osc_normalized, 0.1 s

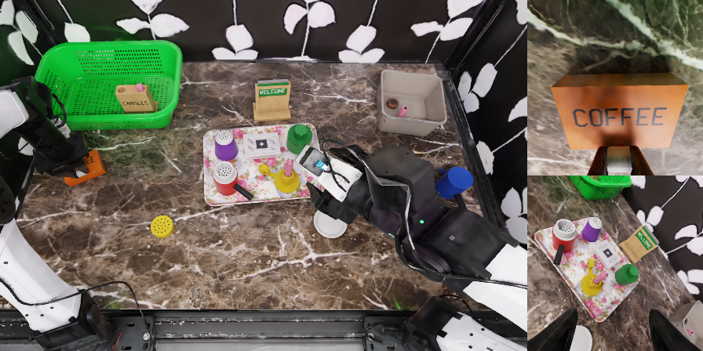R 262 -114 220, 71 44 -55, 69 -56 45, 65. L 353 425 41, -2 0 -100, 45 -89 -1, 20. Camera -3 -2 719, 45 -1 -89, 0 -100 1

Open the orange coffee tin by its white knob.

[0.000, 0.000, 0.000, 0.000, 0.000, 0.000, -0.42, -0.025, -0.011, -0.004, 0.000, 0.000, 0.000, 0.84]
